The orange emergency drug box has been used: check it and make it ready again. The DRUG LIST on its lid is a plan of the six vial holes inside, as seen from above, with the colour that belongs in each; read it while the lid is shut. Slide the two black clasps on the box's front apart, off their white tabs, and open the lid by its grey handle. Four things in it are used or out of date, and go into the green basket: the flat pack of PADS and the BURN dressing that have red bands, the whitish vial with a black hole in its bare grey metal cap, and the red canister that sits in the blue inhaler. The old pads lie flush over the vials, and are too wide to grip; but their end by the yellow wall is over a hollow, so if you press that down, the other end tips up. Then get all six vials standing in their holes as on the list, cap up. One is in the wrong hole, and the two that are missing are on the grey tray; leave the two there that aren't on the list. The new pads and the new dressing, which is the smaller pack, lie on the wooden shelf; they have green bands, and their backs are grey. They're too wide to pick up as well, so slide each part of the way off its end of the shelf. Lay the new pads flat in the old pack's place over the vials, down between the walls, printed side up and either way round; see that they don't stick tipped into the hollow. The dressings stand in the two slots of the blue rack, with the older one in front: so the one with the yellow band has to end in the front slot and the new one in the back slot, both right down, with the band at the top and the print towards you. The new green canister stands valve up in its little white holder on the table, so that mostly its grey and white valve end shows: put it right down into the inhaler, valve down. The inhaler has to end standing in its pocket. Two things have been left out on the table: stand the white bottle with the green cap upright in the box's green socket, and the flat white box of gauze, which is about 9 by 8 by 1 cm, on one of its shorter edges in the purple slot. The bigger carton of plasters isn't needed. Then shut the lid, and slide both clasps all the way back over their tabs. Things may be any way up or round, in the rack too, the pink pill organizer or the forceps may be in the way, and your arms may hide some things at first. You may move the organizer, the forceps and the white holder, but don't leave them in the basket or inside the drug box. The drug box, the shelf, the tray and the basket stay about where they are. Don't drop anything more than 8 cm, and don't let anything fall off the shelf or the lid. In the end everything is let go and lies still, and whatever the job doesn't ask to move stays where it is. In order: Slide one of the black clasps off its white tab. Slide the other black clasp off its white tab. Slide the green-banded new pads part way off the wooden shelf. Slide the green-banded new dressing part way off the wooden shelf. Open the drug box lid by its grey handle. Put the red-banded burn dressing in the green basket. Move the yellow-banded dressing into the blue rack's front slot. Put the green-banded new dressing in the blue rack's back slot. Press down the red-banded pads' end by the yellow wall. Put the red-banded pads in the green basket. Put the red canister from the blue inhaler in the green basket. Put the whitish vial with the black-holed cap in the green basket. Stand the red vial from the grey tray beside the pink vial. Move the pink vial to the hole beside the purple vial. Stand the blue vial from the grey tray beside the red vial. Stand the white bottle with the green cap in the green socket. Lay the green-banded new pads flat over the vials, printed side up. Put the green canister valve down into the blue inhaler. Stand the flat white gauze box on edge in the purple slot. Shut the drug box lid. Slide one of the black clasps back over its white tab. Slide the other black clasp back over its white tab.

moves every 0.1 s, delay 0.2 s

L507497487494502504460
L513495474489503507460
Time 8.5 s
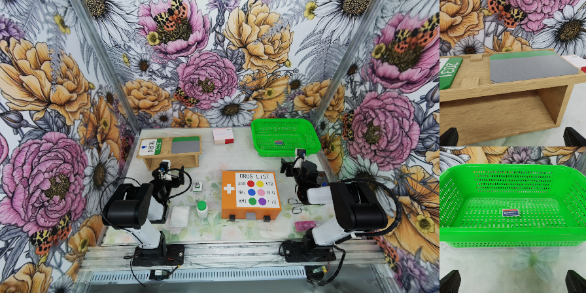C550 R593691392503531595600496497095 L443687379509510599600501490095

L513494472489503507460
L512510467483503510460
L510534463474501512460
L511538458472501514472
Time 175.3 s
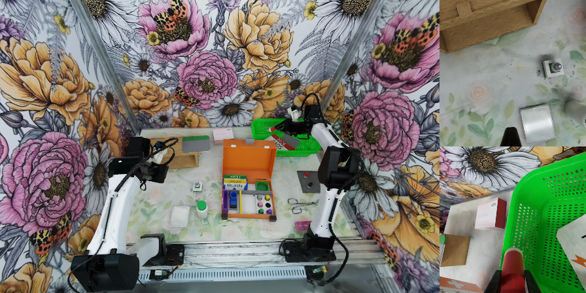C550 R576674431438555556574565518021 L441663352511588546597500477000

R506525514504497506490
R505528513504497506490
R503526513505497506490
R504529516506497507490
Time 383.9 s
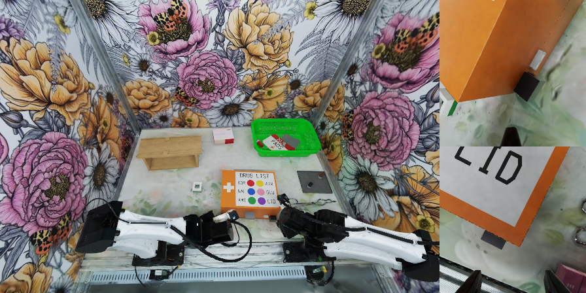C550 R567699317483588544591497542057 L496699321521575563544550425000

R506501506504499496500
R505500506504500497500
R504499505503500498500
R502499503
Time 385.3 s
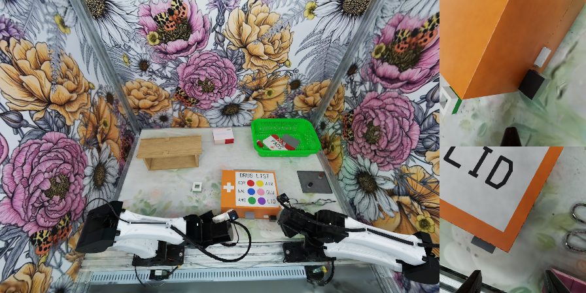C550 R569700319486587547590491544056 L496699322521574564544551426000

R500500499500501500494
R500500499500501500494
R500500500500500500494
R501500500500500499494
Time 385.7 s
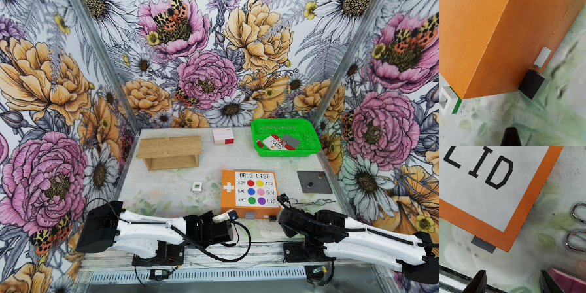C550 R568700319485587547590492543047 L496699322521574564544551426000

R501500500500500499494
R501500500500500499494
R501500500500500499494
R501500500499500499494
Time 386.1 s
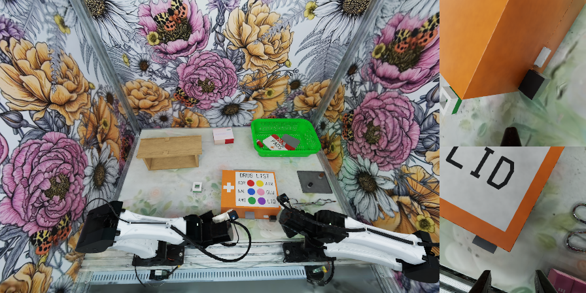C550 R568700319485587548590492543038 L496699322521574564544551426000

R501500500499500500494
R500500500500500500494
R499500499500499500494
R499500499500499500494
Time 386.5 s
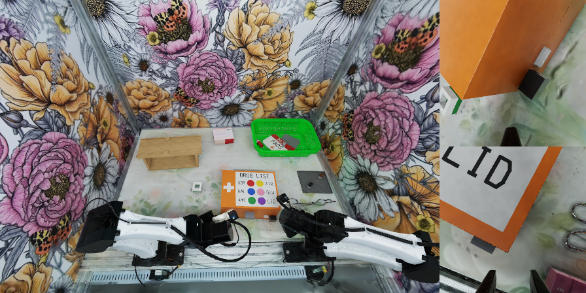C550 R569700319486587548590491543030 L496699322521574564544551426000

R500500499500500500494
R500500500500500500494
R499500500500500500494
R499499500500500501494
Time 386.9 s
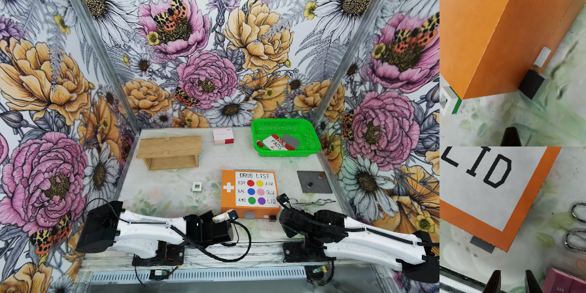C550 R569700319486587547590491543021 L496699322521574564544551426000

R499500500500500501494
R499500500500500501494
R499500500500500501495
R499499500500500501495
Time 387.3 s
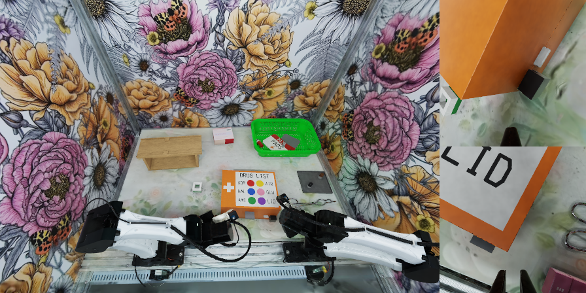C550 R569700319486587547590491543012 L496699321521574563544551426000

R499500500500500501495
R499500500500500501495
hold
hold
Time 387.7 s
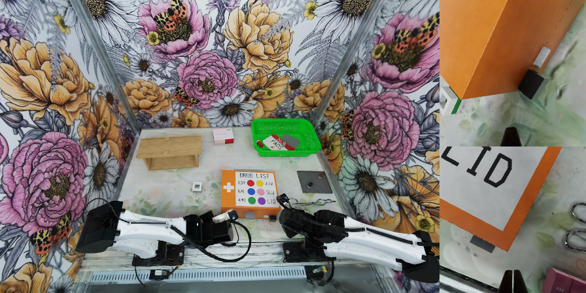C550 R569700319486587547590491543000 L496699321521574563544551426000

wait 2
R498500500 L502500500
R496499500500499501500 L504499500500500498500
R495506505 L505506504
R495512509500499502500 L507512508500500497500
R497518509 L506518509
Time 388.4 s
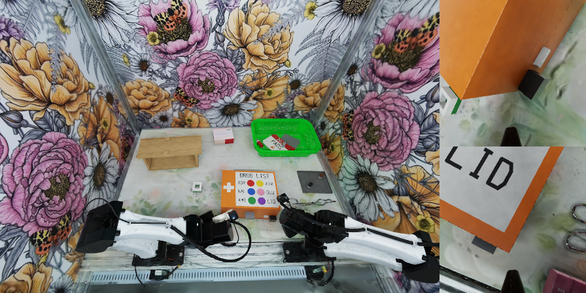C550 R568700319485586548590492543000 L496699322521574563545550426000

R496518507500498500500 L506520507
R492515503 L508518503500501499500
R491513502501498501500 L510516501
R488509502 L513511500500500500500
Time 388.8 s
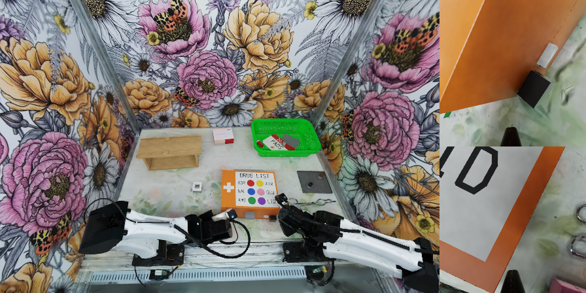C550 R568706322486587548591492542000 L495705324520575563545550426000

R485505502 L515507500
R482501503 L518503499
R482499503 L524497499
R481496504502502503500 L527494499501500496500
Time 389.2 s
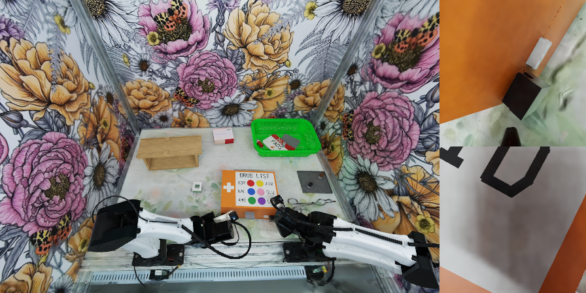C550 R565709321486588546589491544000 L496710324518576563543552426000

R478493505502502504500 L527494499501500496500
R474491506502502506500 L526495498501500497500
R472490506502502506500 L526495498501500497500
R472490506503501506500 L528494498501499496500
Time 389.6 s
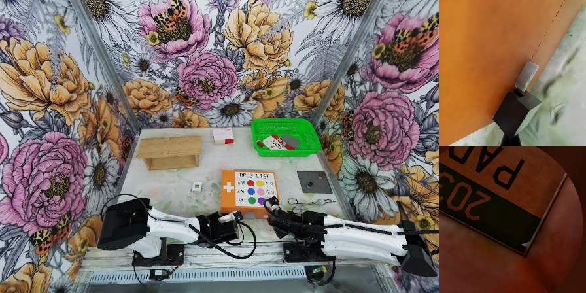C550 R562710321489588546589489544000 L501710324518576563543551426000

R473490506503501505500 L527494498501499496500
R479491505503501505500 L522494499501499496500
R485492504502501504500 L517494499501499496500
R487491504502500505500 L513494500502499496500
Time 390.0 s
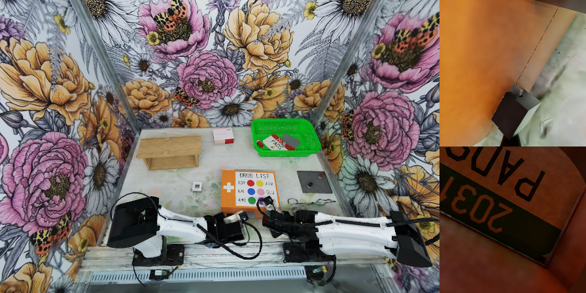C550 R558711321490588546589488543000 L506710324518576562543551425000

R487491504502500505500 L513494500502500496500
R487491504502500505500 L513494500502500496500
R487491504502500505500 L513494500502500496500
R489492503502500504500 L510495500501499497500
R492493502501500503500 L506496500501499498500
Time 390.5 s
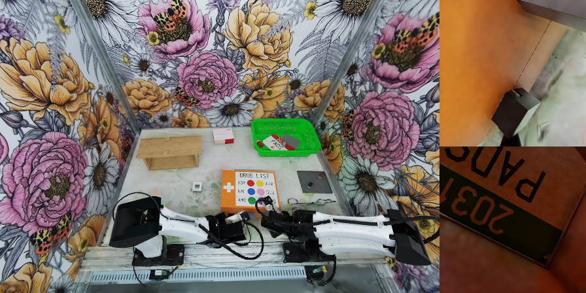C550 R558710321491588546590487543000 L507710324518576562543551425000

R501488496501501502500 L498490495501499499500
R509483491500501500500 L490485490501499500500
R516476486 L482477485
R525474483500503497500 L473473483501497502500
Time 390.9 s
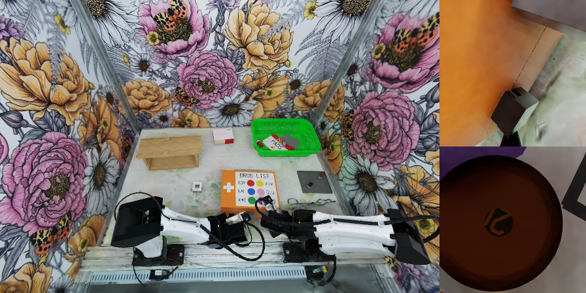C550 R557707321489588547590489543000 L508708322518576563543551426000

R535474479500504493500 L466472481501497504500
R543476478500506489500 L463472479501496506500
R539474478501505491500 L466471477501497504500
R532472479501503494500 L472469477501498502500
